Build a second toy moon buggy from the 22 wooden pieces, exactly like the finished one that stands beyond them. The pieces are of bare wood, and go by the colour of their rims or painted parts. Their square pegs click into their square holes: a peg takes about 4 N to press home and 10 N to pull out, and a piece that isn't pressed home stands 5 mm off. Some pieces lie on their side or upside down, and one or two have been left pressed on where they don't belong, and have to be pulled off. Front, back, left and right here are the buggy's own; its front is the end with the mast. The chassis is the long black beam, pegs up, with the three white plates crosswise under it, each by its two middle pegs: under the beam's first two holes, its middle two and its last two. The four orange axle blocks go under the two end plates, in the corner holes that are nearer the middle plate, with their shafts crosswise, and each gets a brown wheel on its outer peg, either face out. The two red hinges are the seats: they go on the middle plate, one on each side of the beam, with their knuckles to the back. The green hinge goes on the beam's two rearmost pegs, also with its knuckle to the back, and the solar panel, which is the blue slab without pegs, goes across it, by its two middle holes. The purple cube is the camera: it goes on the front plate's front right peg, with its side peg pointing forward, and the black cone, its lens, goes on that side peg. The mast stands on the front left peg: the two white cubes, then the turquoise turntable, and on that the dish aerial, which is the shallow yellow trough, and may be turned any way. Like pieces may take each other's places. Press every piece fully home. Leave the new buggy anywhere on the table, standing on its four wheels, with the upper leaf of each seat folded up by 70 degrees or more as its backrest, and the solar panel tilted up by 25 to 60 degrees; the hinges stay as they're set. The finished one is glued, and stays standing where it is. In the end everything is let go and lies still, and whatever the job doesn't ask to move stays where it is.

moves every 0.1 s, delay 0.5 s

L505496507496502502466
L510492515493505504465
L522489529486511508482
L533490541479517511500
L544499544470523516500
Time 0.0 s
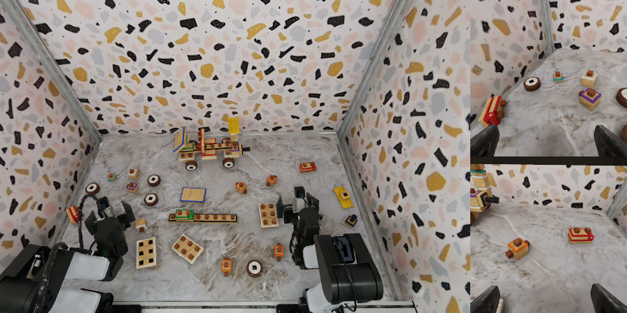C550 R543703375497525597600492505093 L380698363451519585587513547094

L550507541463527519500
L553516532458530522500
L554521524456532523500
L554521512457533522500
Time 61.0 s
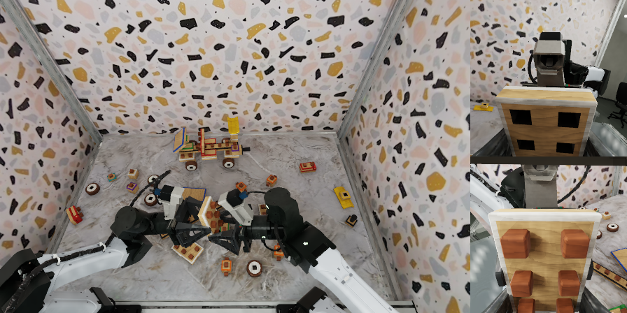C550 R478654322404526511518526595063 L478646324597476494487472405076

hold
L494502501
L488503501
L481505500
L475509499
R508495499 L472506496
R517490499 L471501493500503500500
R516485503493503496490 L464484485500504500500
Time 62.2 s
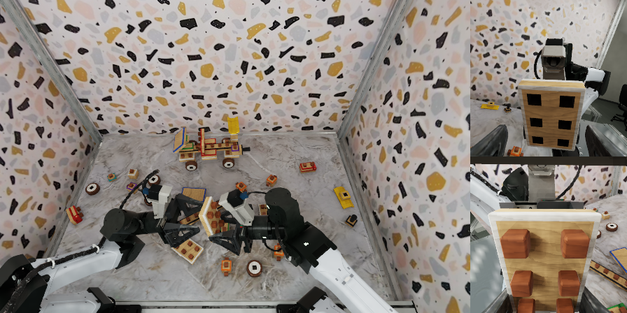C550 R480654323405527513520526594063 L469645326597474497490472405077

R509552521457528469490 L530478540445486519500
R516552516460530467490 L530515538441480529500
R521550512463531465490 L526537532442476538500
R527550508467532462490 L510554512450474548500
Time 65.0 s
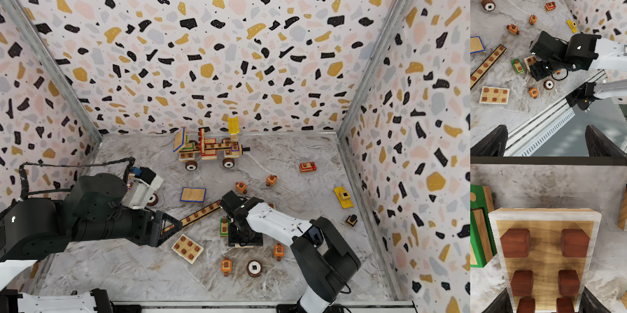C550 R498718337493600506600507503063 L456634317562571535577455455077

R511511490496501494490
R511511490496501494490
R510509491496501494490
R507506493497501495490
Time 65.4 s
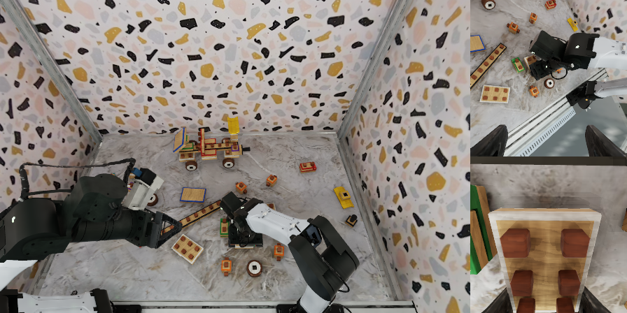C550 R498720337493600506600507503063 L456634317561571534577455455077

R505502495498500497490
R503500497
R502500499
hold
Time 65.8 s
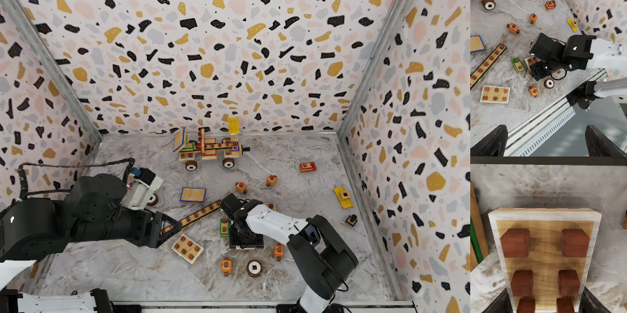C550 R499722336496600504600504502063 L456634317562571535577455455077

hold
hold
R500500500500500500515
R500500500500500500515
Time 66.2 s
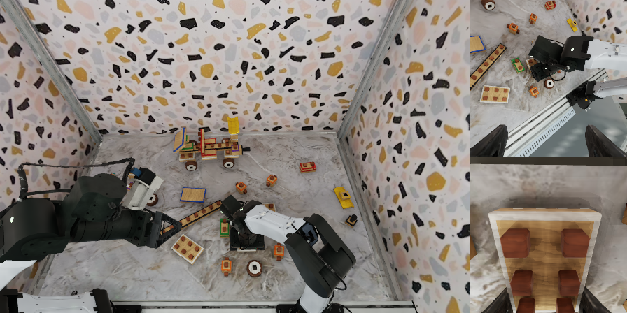C550 R500723335498600502600502502063 L456634317562571535577455455077

R500500500500500500514
hold
hold
hold
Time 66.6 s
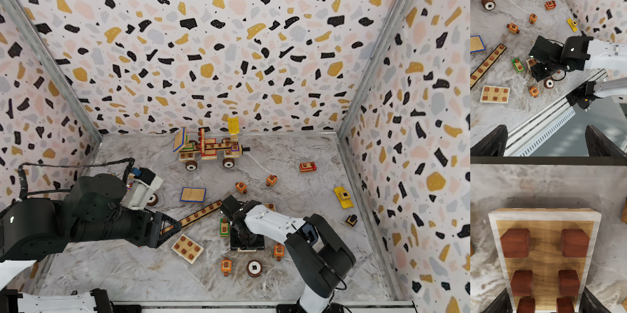C550 R500723335498600502600502502063 L456634317562571535577455455077

R500490500
R500480500
R498458501
R495438505502500502500
R494433508503486503500
R497440505502473502500
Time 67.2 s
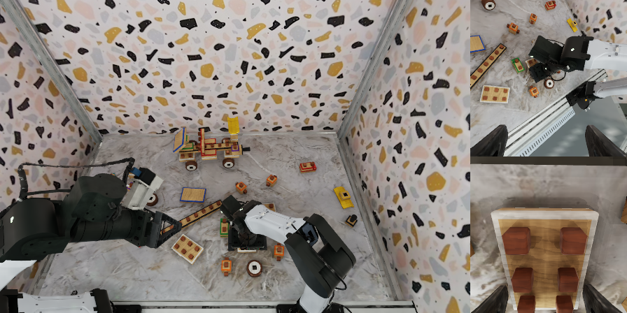C550 R500723335499600502600501502077 L456634317562571535577455455077

R500459502500460499500
R501472501499452498500
R499480504500448499516
R497485507500446499516
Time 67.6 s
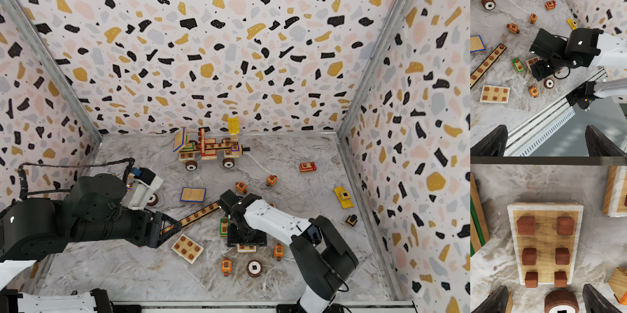C550 R499710337498600503600502504077 L456634317562571535577455455077

R495489509500446500509
R494490511500445500500
R494491511500445501500
R493492511501445501500
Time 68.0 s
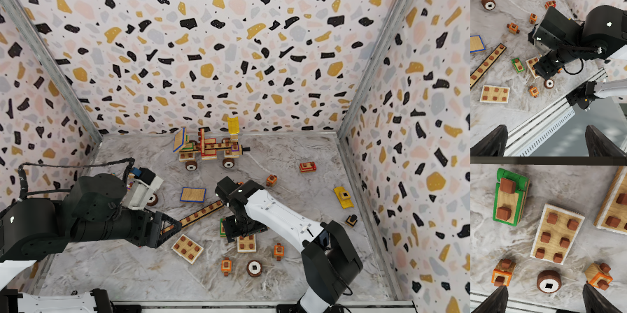C550 R498700337498600503590501543085 L456634317562571535577455455077

R494494510501448501500
R494496510500451501500
R495506509500461502500
R495515508500470502500
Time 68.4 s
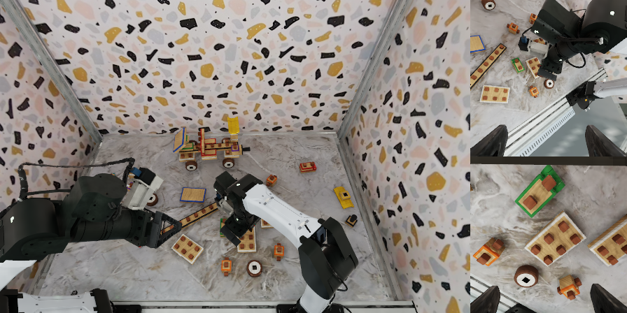C550 R498698340499600501557499582093 L456634317562571535577455455077

R496519505500481502500
R497521502500489502500
R497514502500494502500
R496507503500497503500
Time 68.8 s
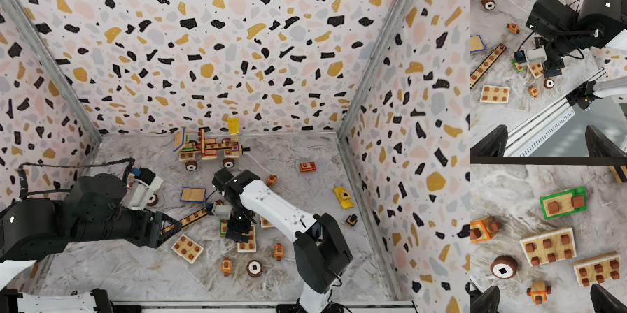C550 R497698343500600500514500599093 L456634317562571535577455455077

R496502503501498503500
R497502502
R498502501
hold
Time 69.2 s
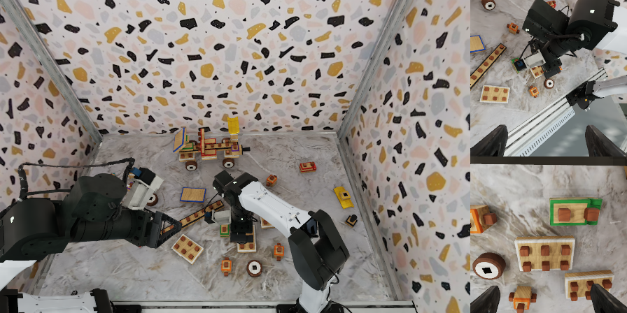C550 R497704343500600500499500600093 L456634317562571535577455455077

hold
hold
hold
R499500498
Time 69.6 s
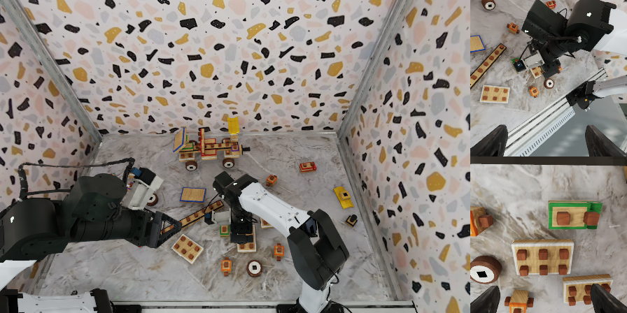C550 R496704344499600502498498600093 L456634317562571535577455455077

hold
hold
hold
hold
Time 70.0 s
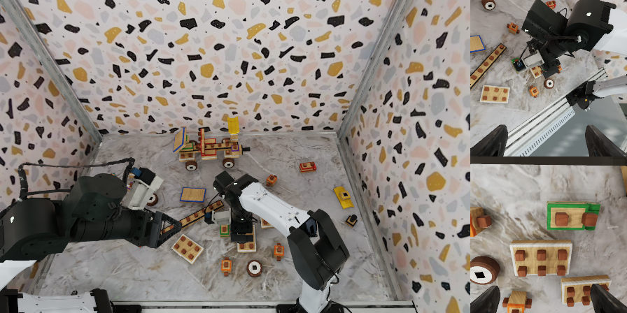C550 R496705344498600502498498600093 L456634317562571535577455455077

R499505499
R499510499
R498519499
R496524500
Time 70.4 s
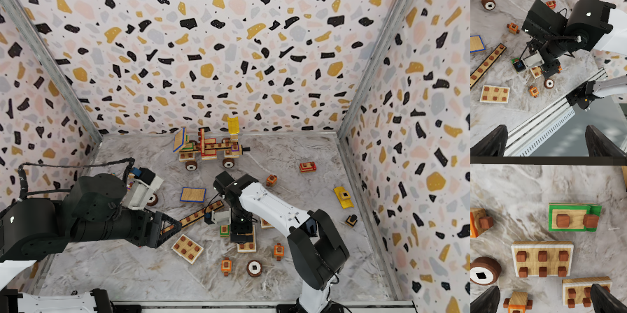C550 R496705344497600501498499600093 L456634317562571535577455455077

R495526501500501500500
R495524503
R495519504
R495516503
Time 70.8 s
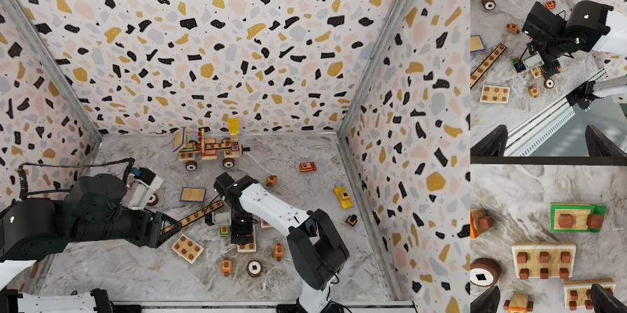C550 R497707343498600500498500600093 L456634317562571535577455455077

R495512503
R496509502
R496506502
R497503501
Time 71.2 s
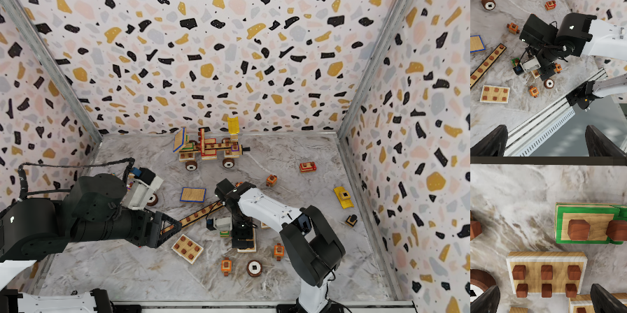C550 R497715343499600499498501600093 L456634317562571535577455455077

R497502500
R498502500
R498502499
R498502499
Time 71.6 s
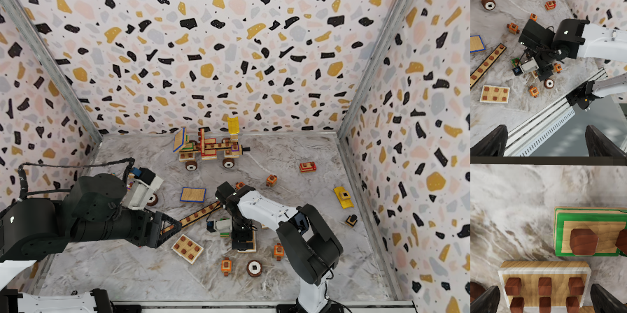C550 R497718343498600500498500600093 L456634317562571535577455455077

R499501499
R499501499500500500492
R499500499500500500492
R499500499500499500495
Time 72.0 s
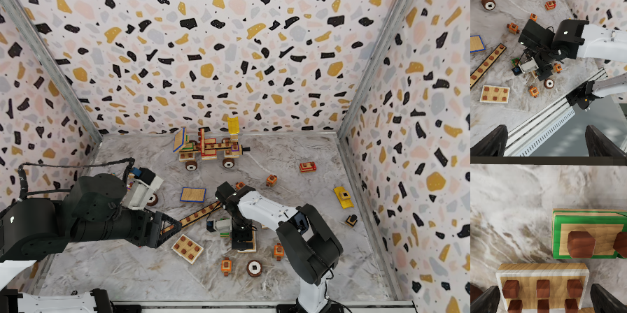C550 R496718344498600500498500600093 L456634317562571535577455455077

hold
hold
hold
R500500500500500500460
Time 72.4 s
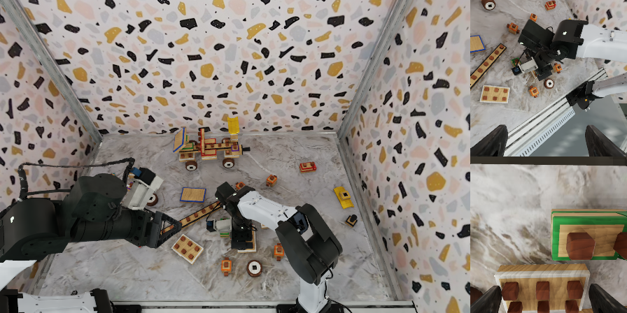C550 R496719344498600500499500600085 L456634317562571535577455455077

R500500500500500500460
R500500500500500500460
R500500500500500500460
R500500500500500500460
hold
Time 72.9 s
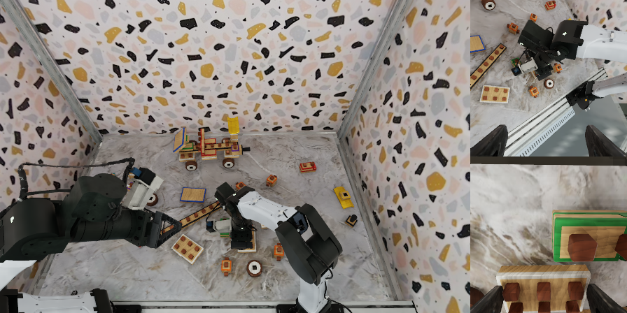C550 R496719343498600500499500600076 L456634317562571535577455455077

hold
hold
hold
R500489500
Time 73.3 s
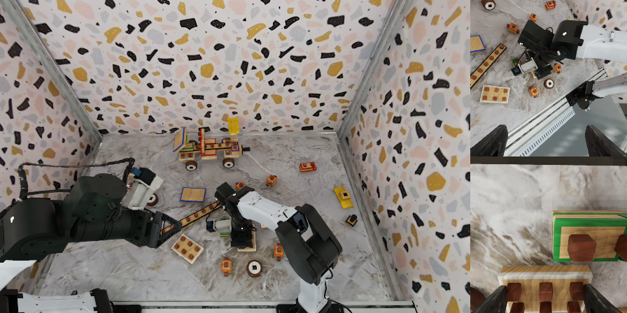C550 R496719343498600500499500600077 L456634317562571535577455455077

R500477501
R494457496
R487439492
R478441480503501503490
R476451468502503504490
R480466463501504503490
R482475468500506503490
R485479478502506504490
R487481485503506505490
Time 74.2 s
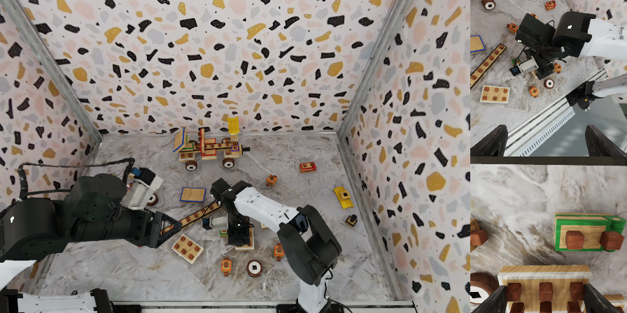C550 R491708342498600500497500600077 L456634317562571535577455455077

R490490492503505505490
R493500496503504505490
R496508499503503504490
R497511501503503504490
